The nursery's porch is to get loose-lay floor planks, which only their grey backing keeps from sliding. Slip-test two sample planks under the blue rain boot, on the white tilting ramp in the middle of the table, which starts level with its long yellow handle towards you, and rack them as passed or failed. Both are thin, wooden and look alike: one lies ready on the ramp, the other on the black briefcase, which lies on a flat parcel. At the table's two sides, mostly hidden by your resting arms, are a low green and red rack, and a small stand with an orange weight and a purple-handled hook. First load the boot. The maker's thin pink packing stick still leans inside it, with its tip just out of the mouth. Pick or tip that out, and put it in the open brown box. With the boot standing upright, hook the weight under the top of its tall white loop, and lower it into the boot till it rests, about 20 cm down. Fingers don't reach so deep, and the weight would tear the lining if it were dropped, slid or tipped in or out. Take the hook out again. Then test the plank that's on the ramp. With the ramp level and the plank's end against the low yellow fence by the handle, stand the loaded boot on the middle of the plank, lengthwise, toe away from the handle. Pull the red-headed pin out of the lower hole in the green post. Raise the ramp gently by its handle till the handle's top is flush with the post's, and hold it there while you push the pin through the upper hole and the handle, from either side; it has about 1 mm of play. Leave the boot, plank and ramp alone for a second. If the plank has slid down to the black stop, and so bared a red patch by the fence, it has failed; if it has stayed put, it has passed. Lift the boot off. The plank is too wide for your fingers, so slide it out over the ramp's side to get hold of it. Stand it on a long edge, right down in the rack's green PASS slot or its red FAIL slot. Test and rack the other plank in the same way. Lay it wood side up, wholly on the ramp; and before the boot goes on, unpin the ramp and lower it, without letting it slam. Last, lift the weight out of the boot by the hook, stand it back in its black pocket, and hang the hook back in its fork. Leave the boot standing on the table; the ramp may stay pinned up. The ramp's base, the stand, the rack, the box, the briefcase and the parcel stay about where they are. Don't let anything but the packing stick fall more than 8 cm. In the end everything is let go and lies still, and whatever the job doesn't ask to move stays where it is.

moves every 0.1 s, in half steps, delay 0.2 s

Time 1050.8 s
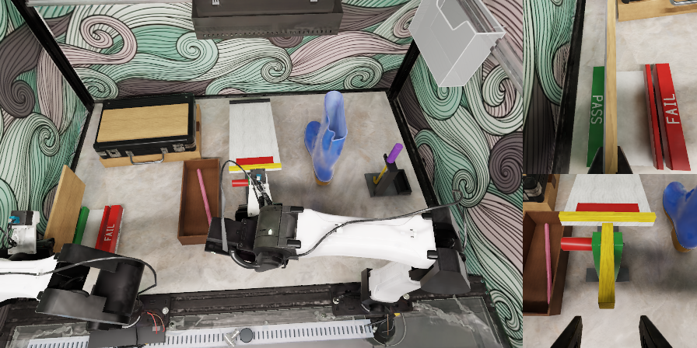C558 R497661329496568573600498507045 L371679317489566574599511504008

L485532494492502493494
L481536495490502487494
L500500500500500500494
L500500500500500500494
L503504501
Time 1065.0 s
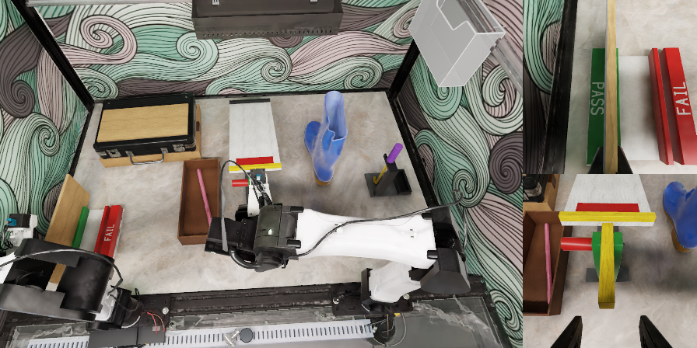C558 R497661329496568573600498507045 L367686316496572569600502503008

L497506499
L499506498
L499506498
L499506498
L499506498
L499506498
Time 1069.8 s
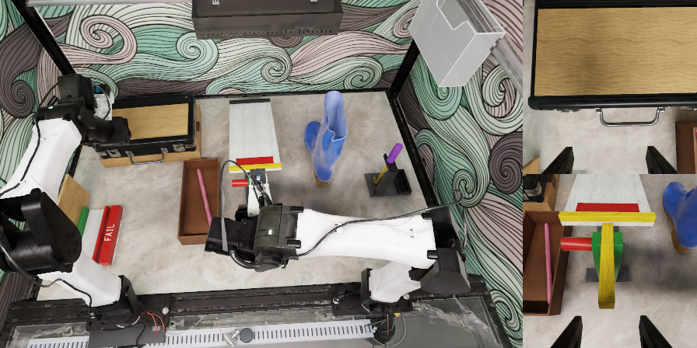C558 R497661329496568573600498507045 L402667390496585553600500507056

L505484605518494504500
L504488588515494503500
L502490584514494501500
L502486581515494503500
L503484586515494503500
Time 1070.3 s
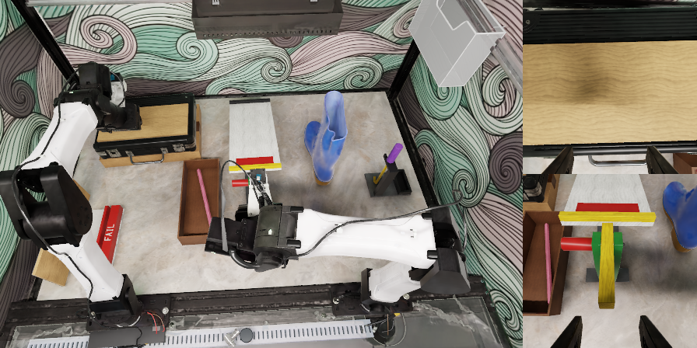C558 R497661329496568573600498507045 L404670403496584554600501507056

L504488576513494502500
L499488560513494502500
L497486548510492501500
L496486541510492501500
L496484541510494501500
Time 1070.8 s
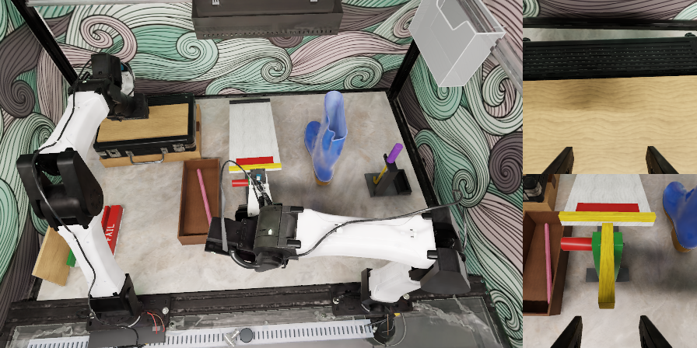C558 R497661329496568573600498507045 L407672414496582556600501506056

L497490536508494502500
L496490534508494502500
L496490534508494502500
L496490534508494502500
L494488531507494501500
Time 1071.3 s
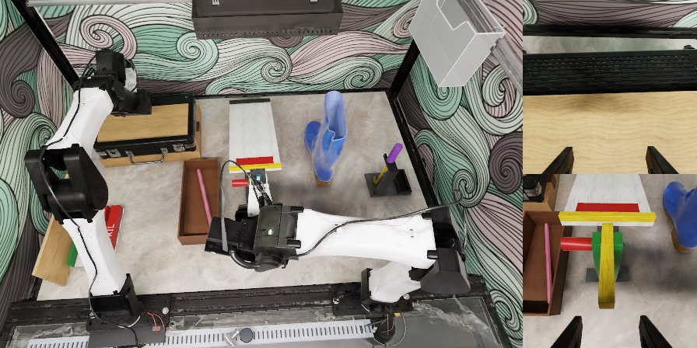C558 R497661329496568573600498507045 L407672418496582557600501506056

L495488524507494501500
L492486518507494501500
L493486516507494501500
L493486516507494501500
L493486516507494501500
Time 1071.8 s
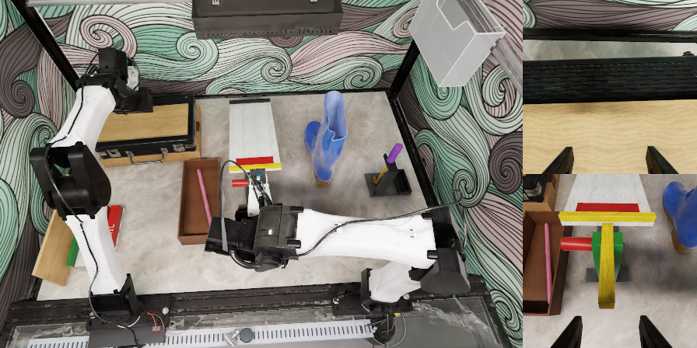C558 R497661329496568573600498507045 L408672420495582558600501506056

L494488515507496501500
L494492510505496502500
L496496509
L498496508
L499496507
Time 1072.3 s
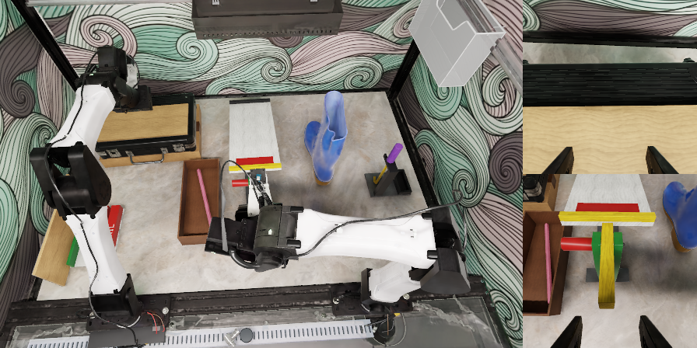C558 R497661329496568573600498507045 L407671422494581559600501509056

L500496504
hold
hold
hold
hold
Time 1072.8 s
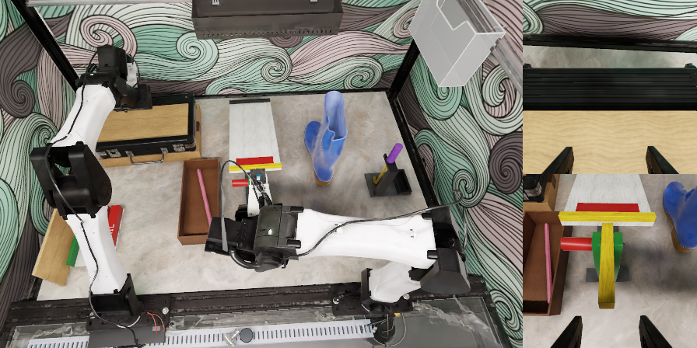C558 R497661329496568573600498507045 L407671423493580560600501509056

L498510517503500501500
L495520535
L492532555505500502500
L488542564505500502500
L488544560
L488540555505500502500
L487534535
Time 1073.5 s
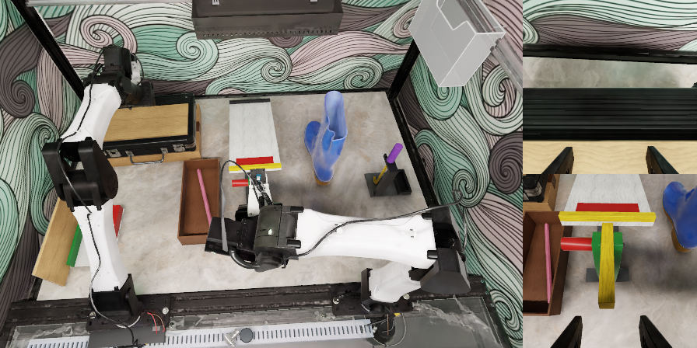C558 R497661329496568573600498507045 L406677433493578562600501510056

L490532515
L490522503
L492522498
L493522492
L493516492
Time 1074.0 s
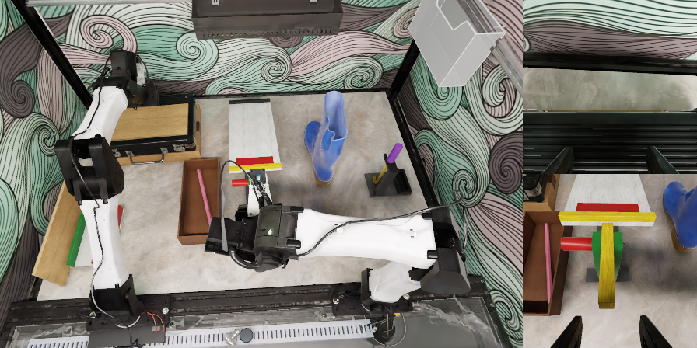C558 R497661329496568573600498507045 L406683437493577564600501510056

L493510492
L492502491
L494504473
L496504456
L499504441
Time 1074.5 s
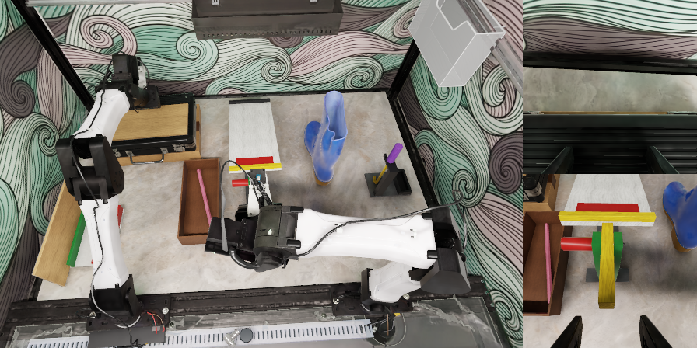C558 R497661329496568573600498507045 L406684438493575565600501510056

L499506434493502499500
L498504435493502499500
L498506435493502499500
L500508436493502499500
L502510439493502499500
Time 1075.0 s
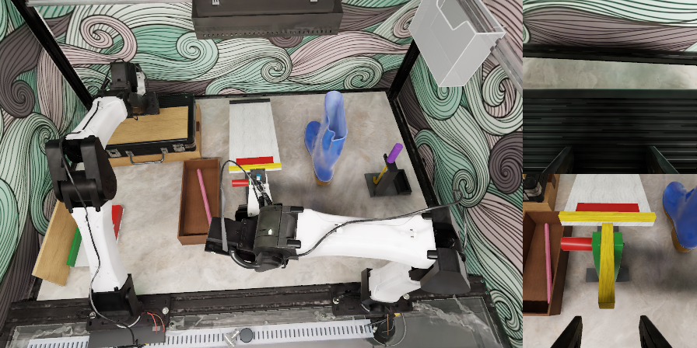C558 R497661329496568573600498507045 L406684431493574567600501510056

L501510444491502500500
L499510454491502500500
L497512458490500499500
L498512455490500499500
L498512453488500500500
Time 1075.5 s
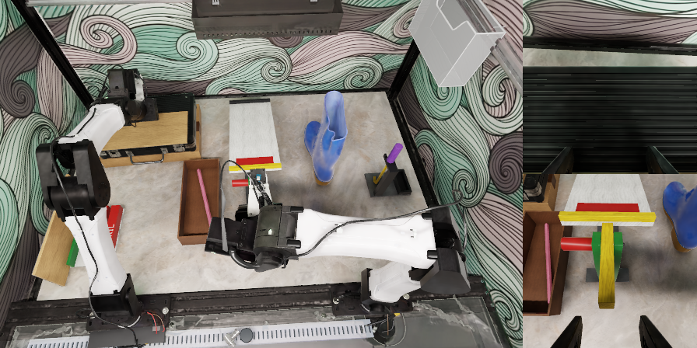C558 R497661329496568573600498507045 L407683425493573568600501509056

L499512450488502500500
L497514451488502500500
L498514455488500500500
L498514460488500500500
L496514465488500500500
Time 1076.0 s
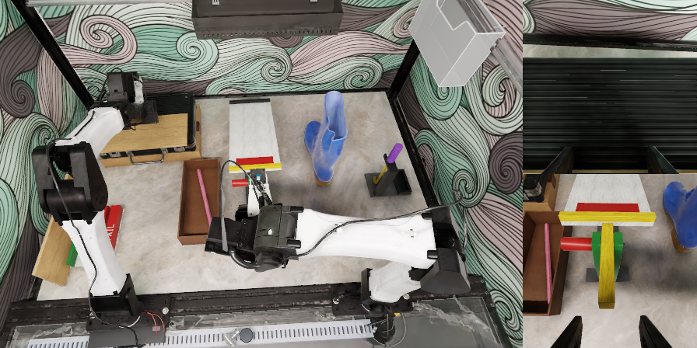C558 R497661329496568573600498507045 L407683422493573568600501509056

L495514466488500500500
L495514466488500500500
L496514465488500500500
L498514469488502500500
L501514477490502499500
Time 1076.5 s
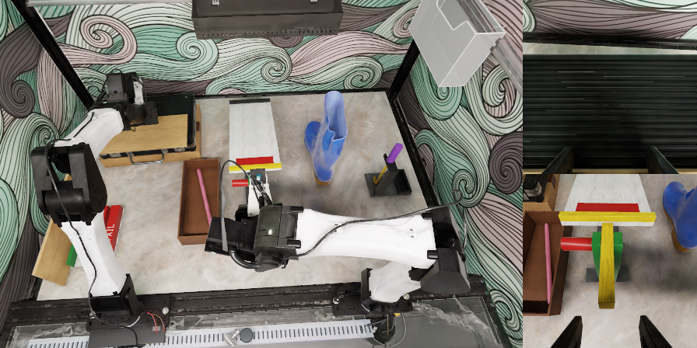C558 R497661329496568573600498507045 L407683421493573568600501509056

L500514484493502499500
L500514488493502499500
L500514491494502501500
L499514494
L500512496
